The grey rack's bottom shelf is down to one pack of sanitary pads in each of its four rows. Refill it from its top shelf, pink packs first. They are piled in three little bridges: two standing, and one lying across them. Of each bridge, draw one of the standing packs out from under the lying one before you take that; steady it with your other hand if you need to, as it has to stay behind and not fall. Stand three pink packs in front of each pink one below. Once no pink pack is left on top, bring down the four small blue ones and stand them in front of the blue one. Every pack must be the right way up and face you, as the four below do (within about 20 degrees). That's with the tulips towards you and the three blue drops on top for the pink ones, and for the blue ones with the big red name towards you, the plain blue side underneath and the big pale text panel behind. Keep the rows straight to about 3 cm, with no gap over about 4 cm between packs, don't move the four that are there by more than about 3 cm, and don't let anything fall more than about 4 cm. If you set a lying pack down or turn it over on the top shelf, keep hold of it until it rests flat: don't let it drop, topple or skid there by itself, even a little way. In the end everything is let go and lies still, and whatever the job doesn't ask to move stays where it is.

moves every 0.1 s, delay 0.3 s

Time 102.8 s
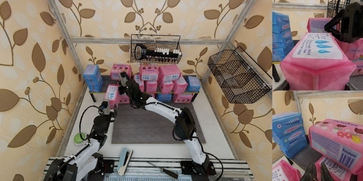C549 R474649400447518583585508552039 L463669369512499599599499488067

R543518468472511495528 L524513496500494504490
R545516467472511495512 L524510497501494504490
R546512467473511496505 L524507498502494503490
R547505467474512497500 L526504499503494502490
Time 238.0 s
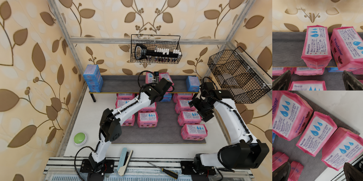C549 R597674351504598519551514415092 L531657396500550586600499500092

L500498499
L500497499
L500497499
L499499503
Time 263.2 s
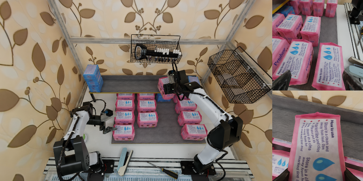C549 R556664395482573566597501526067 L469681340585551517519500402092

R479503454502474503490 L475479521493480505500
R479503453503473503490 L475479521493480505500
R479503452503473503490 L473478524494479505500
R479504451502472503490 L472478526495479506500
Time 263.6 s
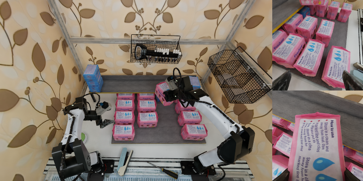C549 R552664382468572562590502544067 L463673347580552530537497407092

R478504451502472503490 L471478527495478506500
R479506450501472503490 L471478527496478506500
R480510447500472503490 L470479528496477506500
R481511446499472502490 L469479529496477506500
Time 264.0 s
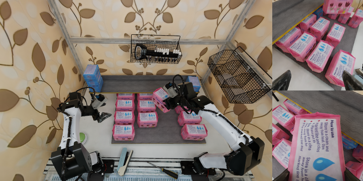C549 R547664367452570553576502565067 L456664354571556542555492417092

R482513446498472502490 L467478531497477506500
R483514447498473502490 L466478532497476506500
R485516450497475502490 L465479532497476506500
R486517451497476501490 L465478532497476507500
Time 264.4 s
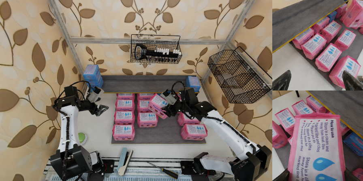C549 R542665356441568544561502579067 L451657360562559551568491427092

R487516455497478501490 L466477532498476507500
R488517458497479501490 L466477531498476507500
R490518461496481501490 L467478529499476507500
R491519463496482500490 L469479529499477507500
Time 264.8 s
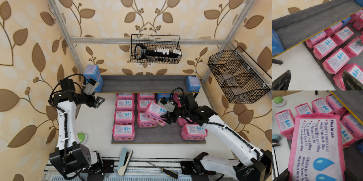C549 R537667345433567532544501590067 L444650367550563560581490443092

R491522464496483500490 L471480528499478506500
R492524465496483499490 L471480528499478506500
R491528468496484499490 L470480527498478506500
R490530472497484499490 L470480527498478506500
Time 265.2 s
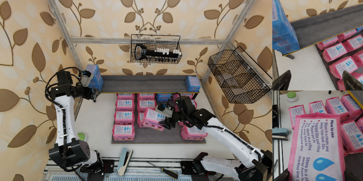C549 R534670338430567522530500595067 L437643375535566566591492460092

R488536476497484498490 L471482527498478506500
R487540480498485498490 L471484527498478506500
R488543485498486497490 L473489526499480506500
R490540488498488498490 L476493524499482506500
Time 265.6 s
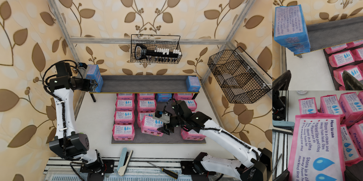C549 R531678330430570512517500599067 L431636383520569570597494478092

R492534491499490499490 L479496520500485505500
R495528494499492500490 L483497517501488505500
R498525494498493500490 L485498515502491505500
R499522495498494500490 L487498514503493505500
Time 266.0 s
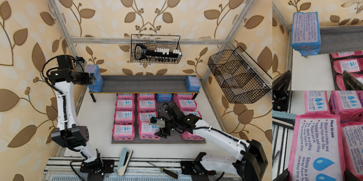C549 R527688329432573506508500600067 L427634389510572569599495491092

R501521494497495500490 L488496514503494505500
R502518492496495500490 L489495514504495505500
R503518491496496500490 L490496515504496505500
R504518492496496500490 L491496515505496505500
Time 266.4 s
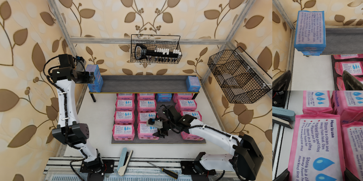C549 R525693331433574505505497600067 L425636391506573568600495497092

R505519492495496500490 L491496516505496505500
R505519492495496500490 L491497516505496505500
R505516490495496500490 L490497516505496505500
R504513488494496501490 L489498515504496505500
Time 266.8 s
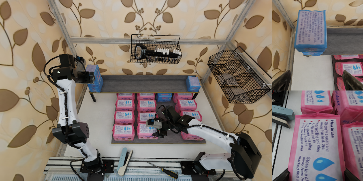C549 R525695331432574505504496600067 L425637391505574567600495497092

R504512487494496501490 L489497514504496505500
R504512487494496501490 L490497514504496505500
R505512486494496500490 L490496513505496505500
R505512486493496500490 L490495513505496505500
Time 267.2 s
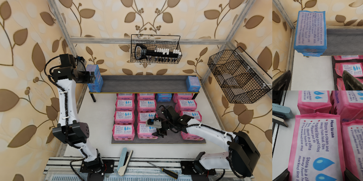C549 R525697333433574506504495600067 L425637392505574568600495497092

R504510487494497500490 L491496512504497504500
R503506490495497500490 L494496509503498503500
R502503493497498500490 L496497506502499502500
R501500496 L499495502
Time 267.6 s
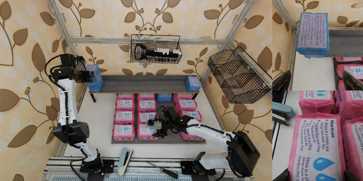C549 R525698331432574504503497600067 L424637394502573569600497499092

R501501498 L500494500
R501501499 L501495499
L501496499
L501497499
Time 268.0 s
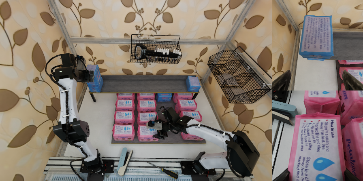C549 R526699329432573500500500600067 L422637396500572569600500501092

L501497499
L501498499
L501499499
L501501499
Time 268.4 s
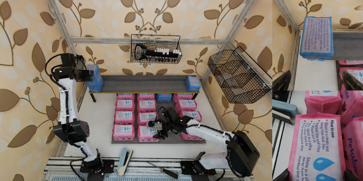C549 R526699329432573499500501600067 L422637396499571570600500501092

L501501499
L501501499
L501501499
hold
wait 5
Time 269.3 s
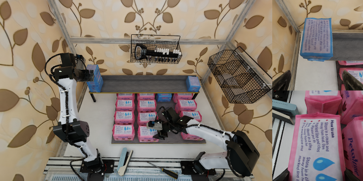C549 R526700329432574499500501600068 L422636396499571570600500501092

L500503502
L500505505500501500500
L500505506
L499507508
L499509510
L498510511
L498512512
L498513513
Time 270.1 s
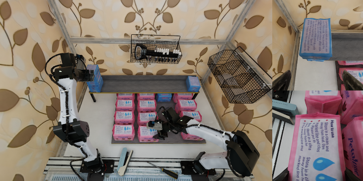C549 R526700329432574499500501600069 L423636396500571571600500500092

L498514513
L498512511
L497510509
L497508508
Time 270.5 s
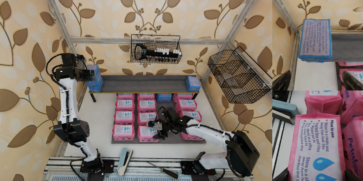C549 R526700329432574499500501600069 L423637398500570571600500500092

L497508507
L497508507
L497508507
L497508506
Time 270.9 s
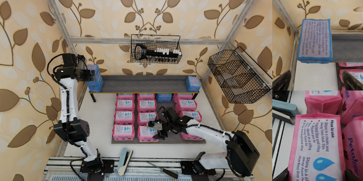C549 R526700329432574499500501600069 L423638399501570571600500500092

L498505503
L499502501
hold
hold
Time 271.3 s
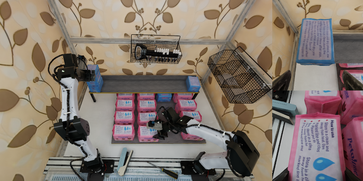C549 R526699329432574500500501600069 L423640400501571570600499500092

hold
hold
hold
hold
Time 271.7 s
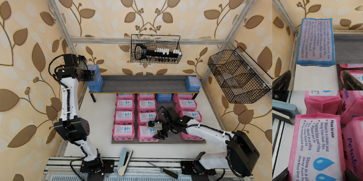C549 R526699329432574500500501600069 L422640400500571570600500500092

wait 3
L499501502500501500500
L499504505
L499504505
L499504504
L499505504
L499504503
L499503503
L499503503
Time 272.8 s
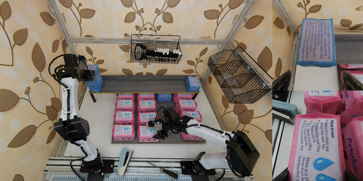C549 R526699329432574500500501600069 L422640401500571571600500500092

L500503503
L500502502
L501504505
L501507508
L501511512
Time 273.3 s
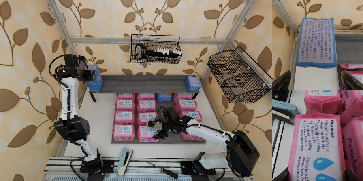C549 R526699329432574500500501600069 L422641401500571570600500500092

L501514514
L501510511
L502508510
L502506509
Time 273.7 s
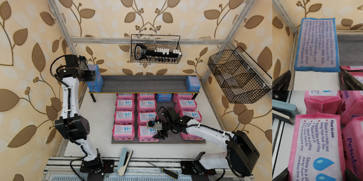C549 R526699329432574500500501600069 L421644404501571570600500499092

L502506509
L502507508
L501507508
L501507507
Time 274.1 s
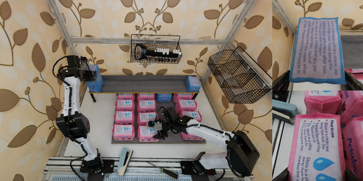C549 R526699329432574500500501600069 L422647407501571570600500499092

L501507507
L502506506
L502504504
L501502503
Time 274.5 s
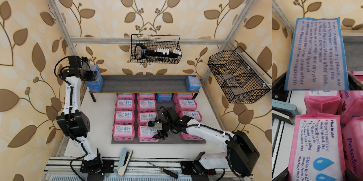C549 R526699329432574500500501600069 L422649409501571570600500498092

hold
hold
hold
hold
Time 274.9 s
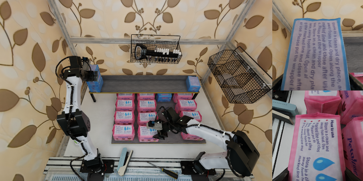C549 R526699329432574500500501600069 L422650410502571571600500498092

hold
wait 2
R500502500500500500525 L500500500500500500460
R501504500500500500525 L500500500500500500460
R500504500500500500522 L500500500500500500460
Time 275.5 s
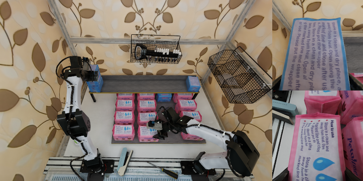C549 R526699329432574500500501600069 L422650410501571570600500499092

R502505498 L500500500500500500460
R503506497 L500500500500500500460
R503507496 L500500500500500500460
R504503496 L500495498
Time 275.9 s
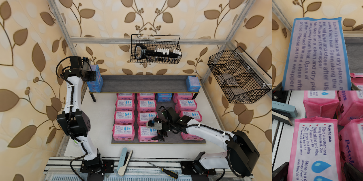C549 R525699330431573501500499600092 L422650410501571570600500499071

R504499496 L500491497
R504493496 L500484490
R504488496 L500477483
R504484496 L500478484
R505484494 L500480488
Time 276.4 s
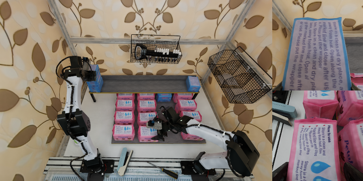C549 R525698330431573501500499600092 L422650410501571570600500499071

R506486493 L501483491
R506490493 L501483492
R506493494497501499500 L501483493503501500490
R505493495496502499500 L500482493503501500490
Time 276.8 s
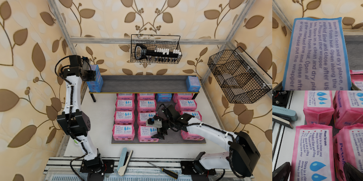C549 R525694331431572501500499600092 L423649408501573568600499499071

R505492496496503500500 L501483494504501500490
R504489498496503501500 L501487495503501500490
R504489499496504501500 L500491496
R503492497496503501500 L499495497
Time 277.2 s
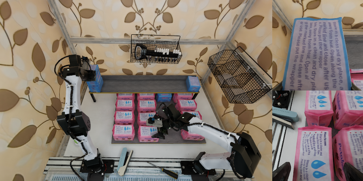C549 R525691331431573501501499600092 L423647408502573568600499499071

R503495495496502500500 L499498499
R504497494496501500500
R504497495497501500500
R504497495
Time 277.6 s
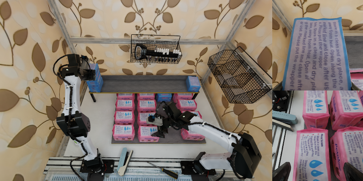C549 R525689332431572502504501600092 L423645407502572570600499498071

R504497495
R503497496
R502499497
R501500498
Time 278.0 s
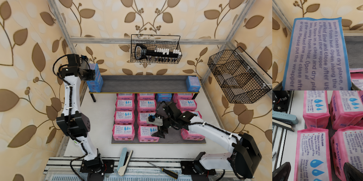C549 R525689331431572502504502600092 L423645407502571570600499498071

hold
hold
hold
hold
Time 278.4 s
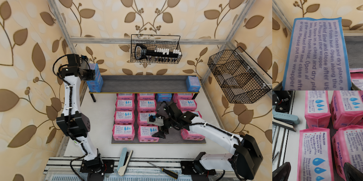C549 R526688330431572501505504600092 L423645407502571570600499498071

R498496507496505503500 L500499495
R496492514492510506500 L500498490
R494488520489514509500 L503498485
R491486524488516511500 L506500482499501499490
R489487525487517512500 L514503484499503498490
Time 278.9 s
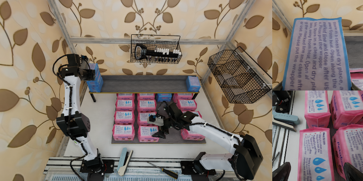C549 R526688332430571501509507599092 L423644406502571570600499498071

R488488525486518512500 L521505487498505497490
R488487526486518512500 L527508490497506497490
R488486527486519513500 L530508493497507496490
R488486529486519513500 L535512493496508495490
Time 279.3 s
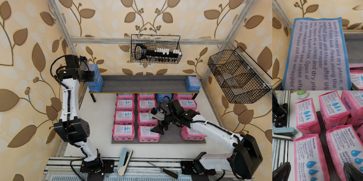C549 R525683338423564506525521595092 L425641399503570571600499497071

R488485530486519513500 L535513493496507495490
R488486530486519513500 L534514493495507495490
R489485530487519513500 L534513494496506494490
R489483531487519513500 L533515495496506494490
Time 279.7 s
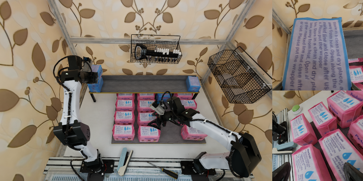C549 R523680344419558512538536586092 L432641397509570571600497491071

R489483532487520513500 L532518495495506494490
R490483533488520513500 L532518498496506494490
R491484534488521513500 L532518499496506493490
R492484536489522513500 L532518499497506493490
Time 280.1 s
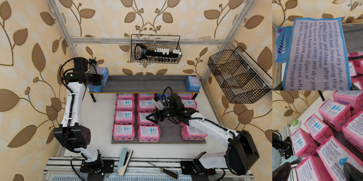C549 R521676350416551518547553570092 L442643394516572568598493483071

R492484538489523512500 L531518500497506493490
R493483539489523512500 L531517500497506494490
R493482539489523512500 L531517501497506494490
R493482537490523513500 L532519501497506494490
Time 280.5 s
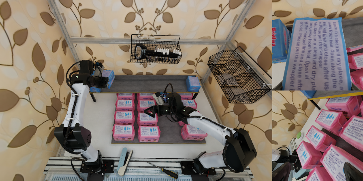C549 R518673357414545526551569552092 L450648392524573564597488477071

R493483537490523513500 L532520500497506493490
R493484537490524513500 L531520500497506493490
R492483537490523512500 L531518501497506493490
R491482536490523513500 L531518501497506493490
